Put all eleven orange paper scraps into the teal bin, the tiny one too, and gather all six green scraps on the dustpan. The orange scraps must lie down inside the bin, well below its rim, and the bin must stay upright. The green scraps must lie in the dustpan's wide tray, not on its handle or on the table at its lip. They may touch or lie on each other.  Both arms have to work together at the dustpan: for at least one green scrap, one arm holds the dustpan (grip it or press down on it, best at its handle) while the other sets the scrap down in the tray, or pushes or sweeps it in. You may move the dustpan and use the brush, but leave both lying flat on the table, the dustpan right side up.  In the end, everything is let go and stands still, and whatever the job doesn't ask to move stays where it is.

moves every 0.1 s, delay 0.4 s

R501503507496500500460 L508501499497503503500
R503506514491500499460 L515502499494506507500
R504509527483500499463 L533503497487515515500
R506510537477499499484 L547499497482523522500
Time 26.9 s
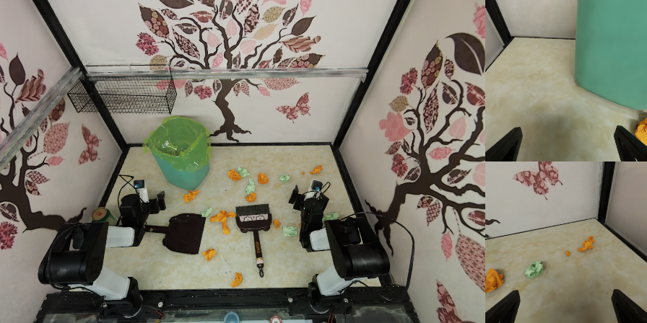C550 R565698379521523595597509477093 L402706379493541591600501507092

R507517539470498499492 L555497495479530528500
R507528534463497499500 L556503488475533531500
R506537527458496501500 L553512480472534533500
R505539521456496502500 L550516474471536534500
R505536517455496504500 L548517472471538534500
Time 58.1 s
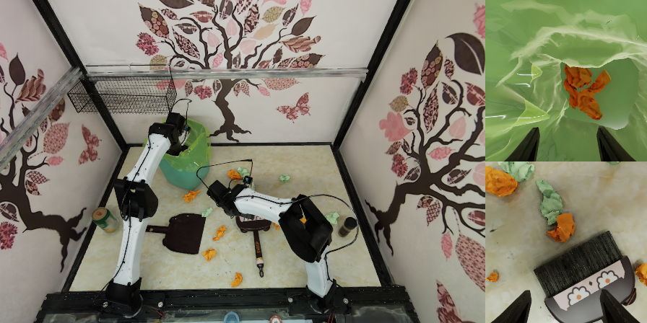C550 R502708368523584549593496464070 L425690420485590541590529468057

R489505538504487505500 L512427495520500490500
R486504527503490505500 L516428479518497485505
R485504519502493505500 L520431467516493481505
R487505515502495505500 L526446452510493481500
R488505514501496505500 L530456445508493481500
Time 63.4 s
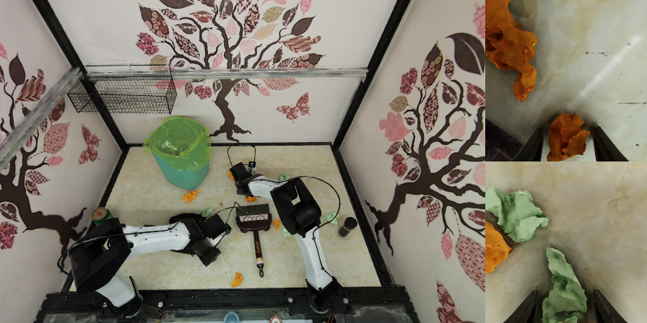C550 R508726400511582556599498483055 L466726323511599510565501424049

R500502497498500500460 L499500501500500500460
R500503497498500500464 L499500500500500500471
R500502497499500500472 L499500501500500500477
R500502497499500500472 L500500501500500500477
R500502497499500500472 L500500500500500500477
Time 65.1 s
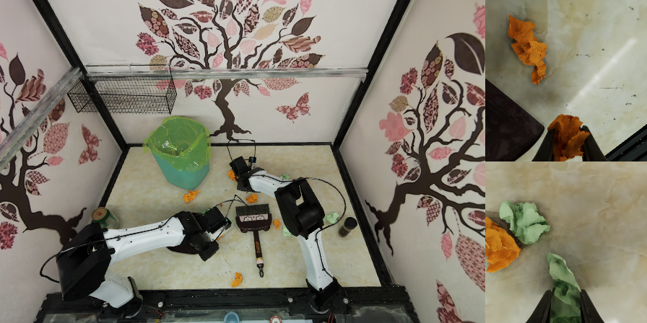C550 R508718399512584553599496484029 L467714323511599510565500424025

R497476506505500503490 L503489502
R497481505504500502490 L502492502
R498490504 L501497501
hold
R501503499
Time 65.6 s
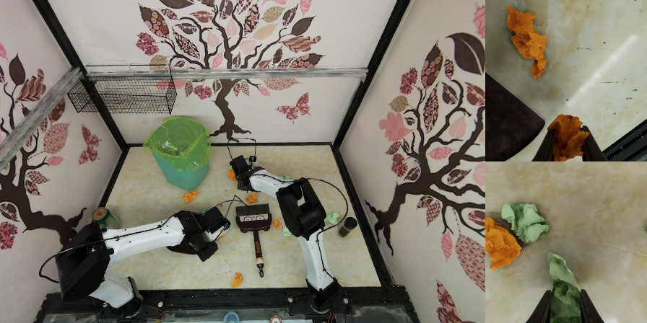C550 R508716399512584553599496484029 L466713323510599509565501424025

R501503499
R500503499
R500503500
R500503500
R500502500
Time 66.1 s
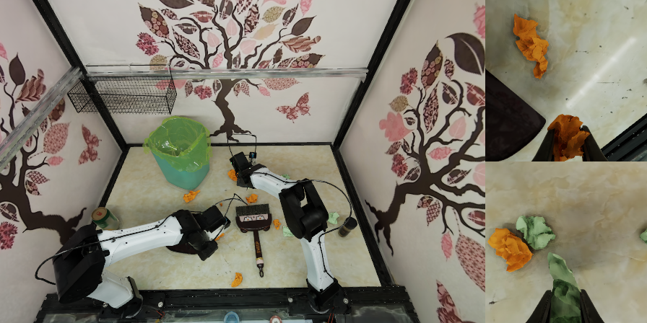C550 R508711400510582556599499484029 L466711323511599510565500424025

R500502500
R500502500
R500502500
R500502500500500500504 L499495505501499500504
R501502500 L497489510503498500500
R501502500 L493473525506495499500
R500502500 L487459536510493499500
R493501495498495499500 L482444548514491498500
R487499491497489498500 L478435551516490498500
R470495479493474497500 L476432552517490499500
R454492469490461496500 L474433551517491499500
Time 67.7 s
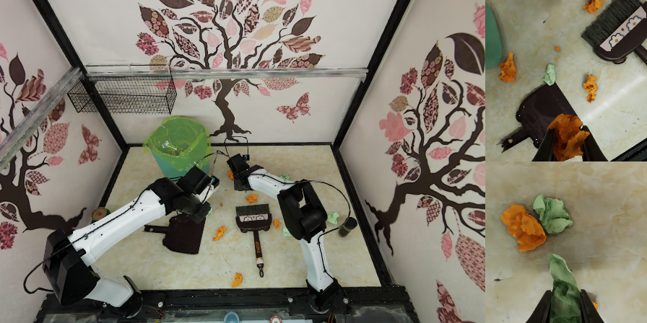C550 R501713395502586551600494506029 L461681350516592536578511438025

R435484448497438506500 L475446558517491501500
R434488447500438509500 L473453563516491502500
R432493446501438511500 L471460567515491502500
R434511448501443511500 L468481569510491505500
R437525452501447511500 L468498569506492506500
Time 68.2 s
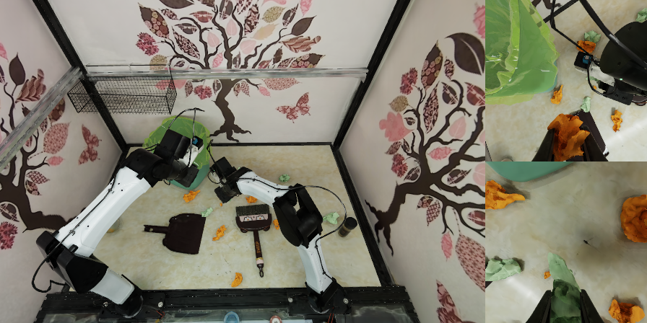C550 R477709379473590533573497569029 L452654372513579559586521453025

R450540464500462509500 L470518566501493508500
R460544476499475508500 L471530563497495508500
R471538488499486507500 L473541554494496508500
R477532494499492506500 L475547548493498508500
R482522495499494505500 L478552535491499508500
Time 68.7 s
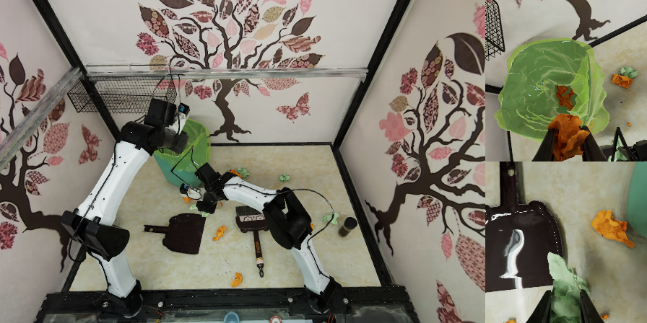C550 R454710363450586509514499599029 L441643399503570571590530468025

R485516494499495505500 L482553527490499507500
R488509492498495504500 L486551517489498505500
R490507492498496504500 L489550511489497504500
R493508491497496503500 L491550504488496503500
R494508491497496502500 L491551500487495502500
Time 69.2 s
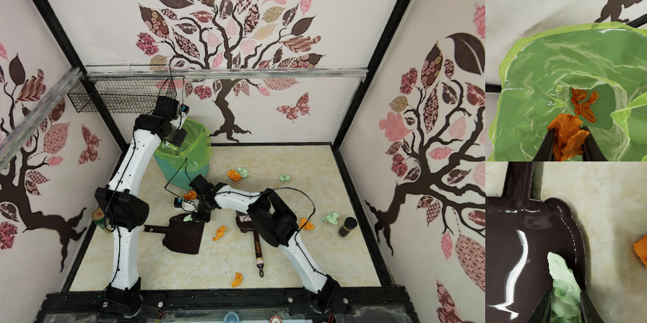C550 R447723360447584502501498600029 L431662419492577563588535468025

R495509490496496502514 L491551497487493501500
R495509489496496501514 L490552495486492501500
R498504491496497501510 L491553492486491500500
R501499493497498500500 L492555491486491499500
R507487494497498499500 L493555489486491498500
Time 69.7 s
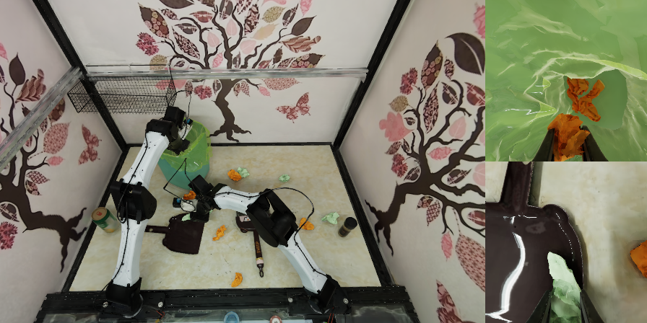C550 R445723361445583503500496600031 L428683421488587549587533463025

R511475496 L495556488485492497500
R519465493 L497550489487493497500
R526456490 L499541490489494496500
R532450484 L500523493493495497500
R538451481 L499512496496496497500
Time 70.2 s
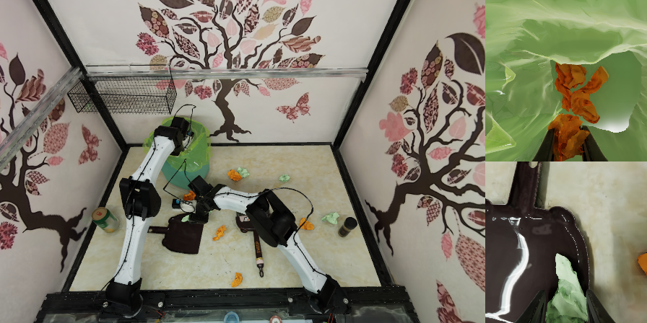C550 R444723359443582500498498600042 L426700418485593533589527465025

R534462484 L498508497498497498522
R527473488 L498508497498497499522
R517483495 L497508497498497499514
R512489497 L498503499499497499500
R509489500 L498503499
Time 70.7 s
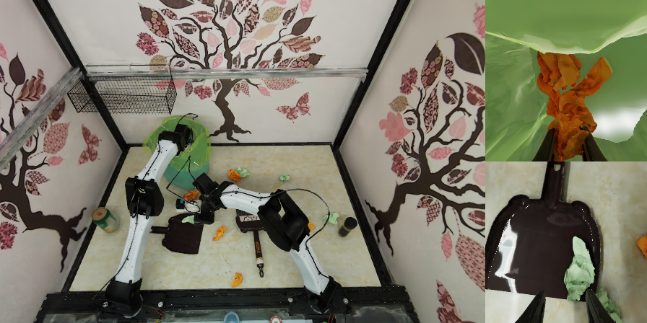C550 R452712353445583498496500600042 L427710416486596523591522465028

R508488500 L498503499
R508487501 L499504499
R508487501 L500504499
R507488501 L501504499
R505491500 L501503499
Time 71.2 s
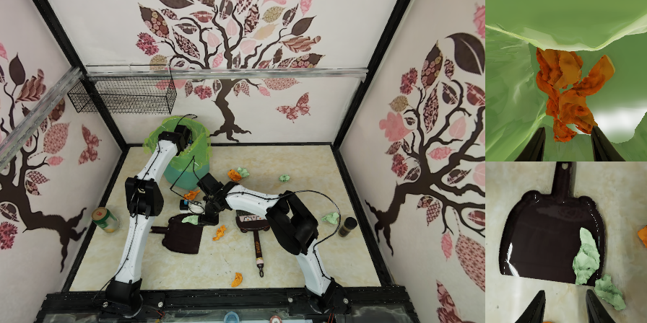C550 R456710351445583497495500600042 L426711416486597522592521467045

R502496499
R501501498
R500503499
R500503499
hold
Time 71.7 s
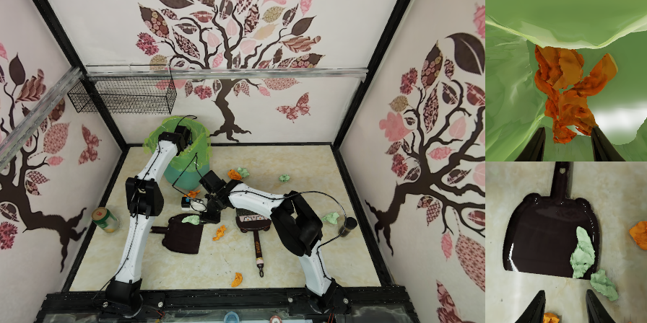C550 R458706351444582498497499600042 L426713415486597521592520468045

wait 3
R500503506501498498524 L500491502503501501500
R501505511501495495524 L499483504505501502500
R504509524501489490513 L498467507509503503500
R506516535501484485500 L497449511514504504500
R513524537501480482500 L498433514518505504500
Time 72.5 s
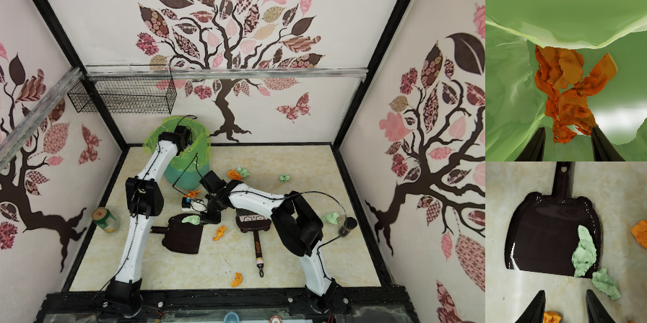C550 R458706351444583498496500600047 L426712415486597521592520468045

R520529530501478481500 L499421516521506503500
R523527516500481482500 L502418515523507502500
R521523508500484485500 L504419515523508502500
R518518500499489488500 L505420512523508502500
R514515498498494491500 L506423511522508502500
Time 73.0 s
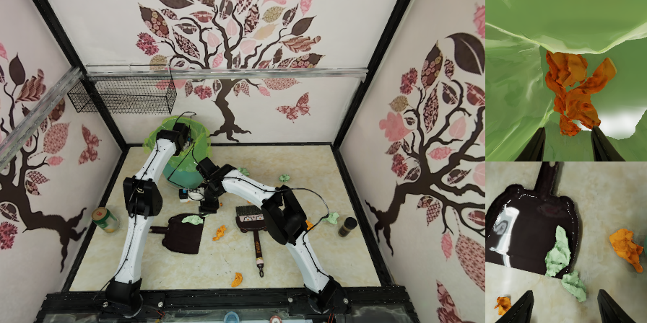C550 R456706364451587494482496598065 L425706417485595527591524467045

R512515498498497492500 L506423507522506500500
R510515500498499493500 L505421503522505498500
R508515502499500494500 L502415492522500492517
R507514503499500495500 L500412482521495486517
R506513502499501495500 L495419464517489479509
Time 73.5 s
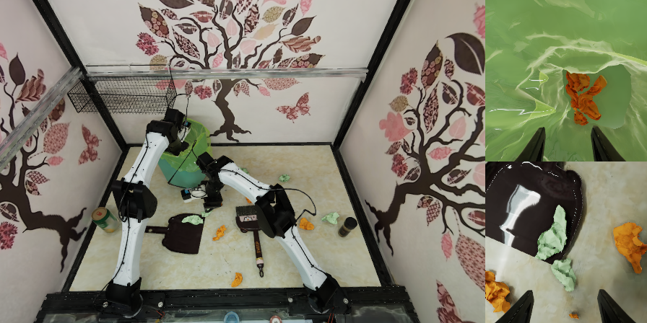C550 R459709367460591488466497594065 L427684420488588547589531466045

R505508502500501497500 L492426453514485474500
R502502501 L485445440507480470500
L482457436504476468500
L483484431497471465500
L485505428491467463500
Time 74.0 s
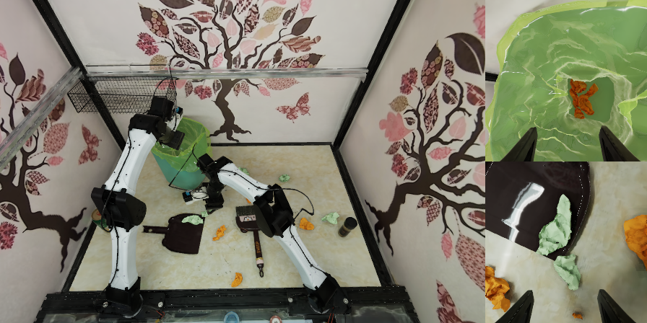C550 R461713367465593487465500594065 L427660413494580560593526474062

R499498500 L487531433485462465500
L489546440481459468500
L491560449479456473500
L490567455478453477500
L489571460479451483500
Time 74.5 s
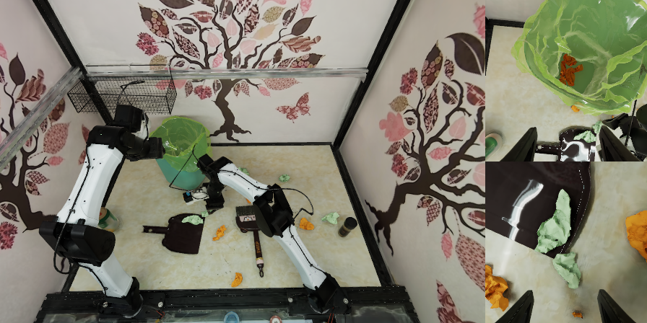C550 R462713368466593487465500594065 L418653385504584555599489509062

L488570464481449487500
L487569468484449491500
L486569469485448495500
R500498499 L487560475488453498500
R500498499 L487554479490458501500
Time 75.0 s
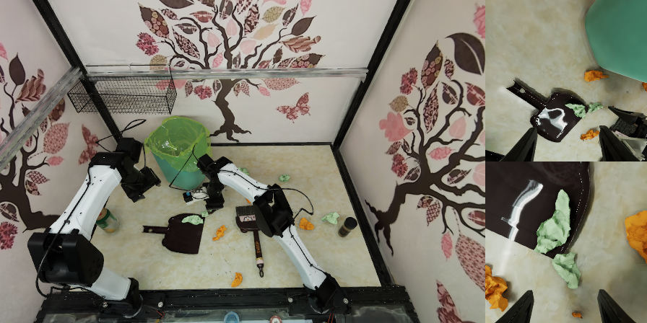C550 R461713368466593487465500594065 L414681362505597524573480566062

R500498499 L489541487493468502500
R499496500 L491531489495476503500
R499495500 L493517494498485503500
R499495500 L494509495499491502500
R499496500 L495506495499496502500
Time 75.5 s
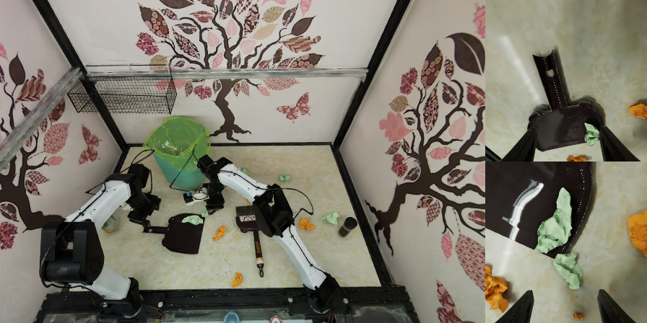C550 R462714367466593487465501594065 L411706350503600503525496597062

R499496500 L495506493498497502500
R499496500 L495506492498498502500
R499496500 L496506491497499502500
R499497500 L496505492497499502500
R499498500 L497502495
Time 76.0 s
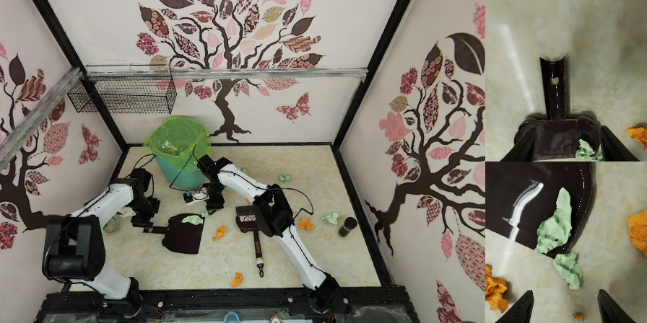C550 R462714367466593487465500594065 L410711350502600503510496599062

L498501496
L499500497
L500500498
hold
hold
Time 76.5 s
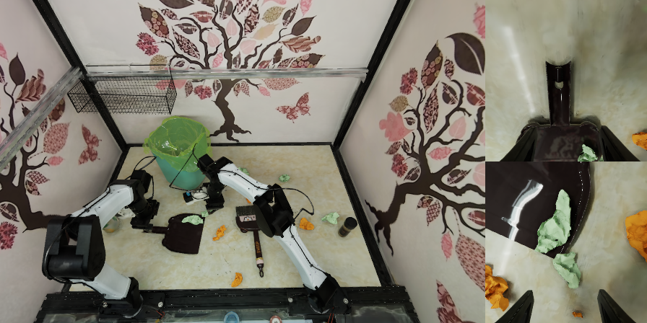C550 R462713367466593488465500594065 L409712349500600502509498600062

hold
hold
hold
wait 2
R496505499 L501506498500499499500
R493511498 L502512496501498499500
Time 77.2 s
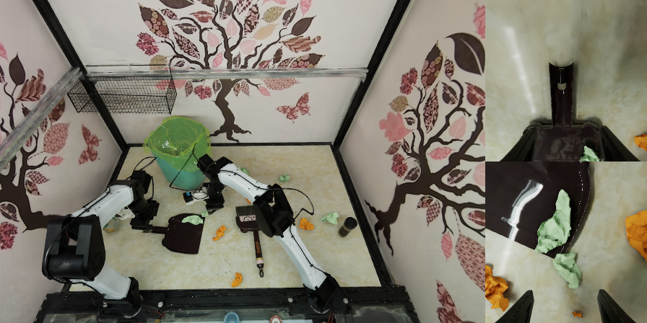C550 R462713367466593488465500594065 L409712348499600501509499600062

R490523497499500501500 L502523496501497499500
R488535497 L502529501502497499500
R488542495 L503528508504498499500
R490545493 L503526511504499499500
R493541494497499499500 L503519512505499499500
R496540495497499498500 L503513512505500499500
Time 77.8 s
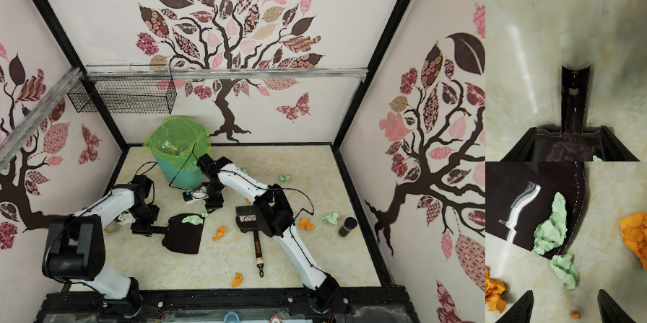C550 R460713368464593489466498594065 L409717344499600498507502600062

R499534495496500498500 L503507510504500499500
R500530494496500497500 L502504509503500499500
R501529493496499497485 L502503506502500499482
R501528493496499497485 L502502505502500499482
R501528493496499497491 L503502504501501499490
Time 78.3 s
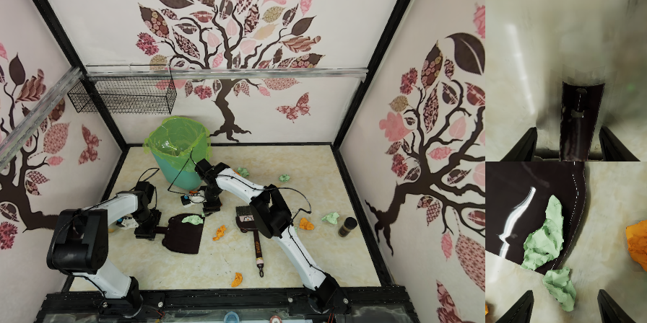C550 R457719368462592491466496594065 L408725345499600499505501600062

R502528492496499497500 L503502504
R502525492496499497500 L502502503
R501516494497499498500 L502501503
R499504499499500500460 L502500503501500499460
R499501500500500500460 L502499502501500499460
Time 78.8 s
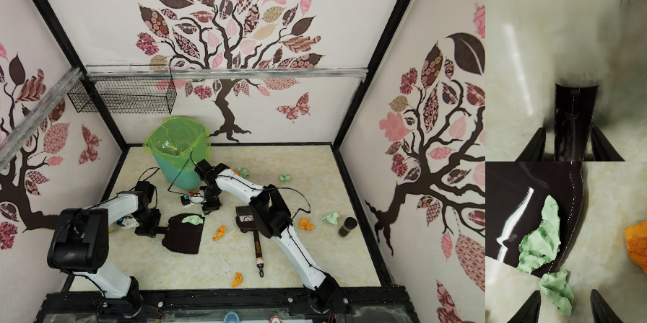C550 R457721368462592490466496594051 L408726346499600500505500600045

R500501500500500499468 L501499501501500499472
R501502500500500499478 L501499501500500499472
R501501500500500499478 L501499500500500500472
R501501500500500499478
R501494500
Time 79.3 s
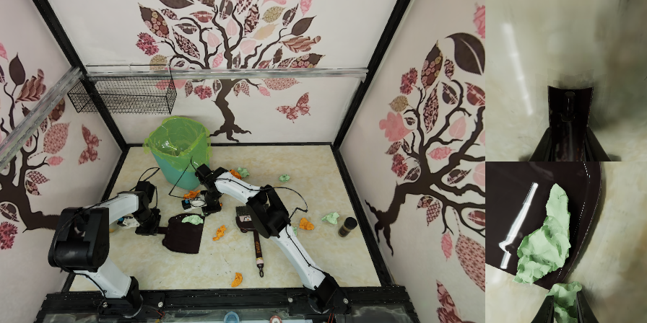C550 R457726367464592487466499594023 L409726346500600501505499600029

R501487500
R501472500
R502459500
R502456501
R504460499
R506473497
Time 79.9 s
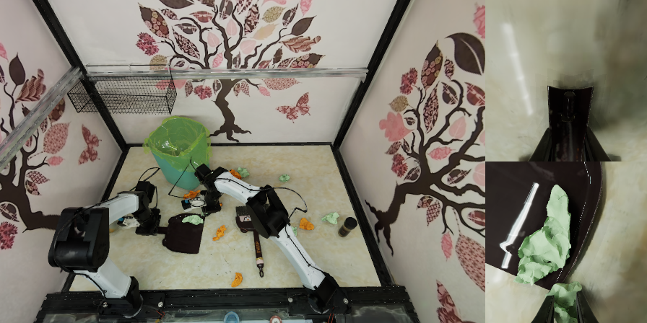C550 R457725366465592486465501594023 L409726346500600501505499600029

R505482498
R505488499
R503488500
R502488502
R501488502
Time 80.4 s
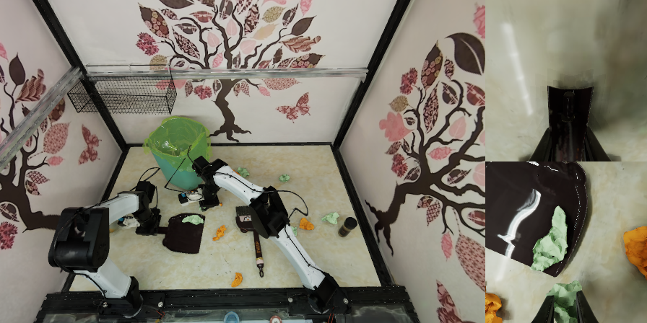C550 R456715367464592486465500594022 L409726346500600501505499600029

R501488503
R500488503
R500489503
R500490503
R501492502
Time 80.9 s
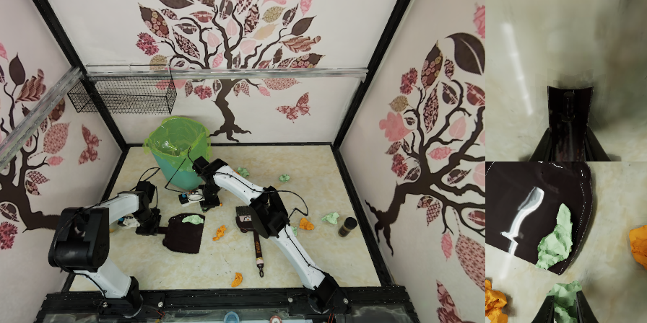C550 R457715366466593485465502594022 L409726346500600501505499600029

R501492502
R500492502
R500494501
R500498500
hold
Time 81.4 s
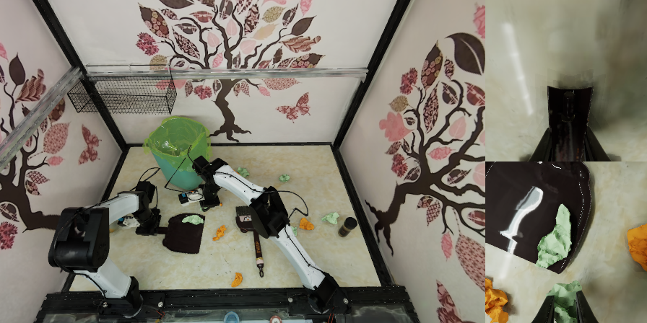C550 R457714366465593486465502594022 L409726346500600500505500600029

hold
hold
hold
hold
hold
